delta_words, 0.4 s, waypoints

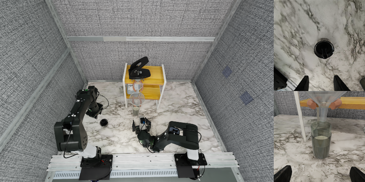R 30 787 382, -23 17 96, 97 2 23, 89. L -269 735 390, 0 100 -1, 43 1 91, 39. Camera 882, 1 76 65, 100 -1 0

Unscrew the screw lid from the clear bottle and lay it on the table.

R right 8 down 5 cw 2 tipright 2 open 1 L up 9 near 2 tipaway 1 cw 2 open 1
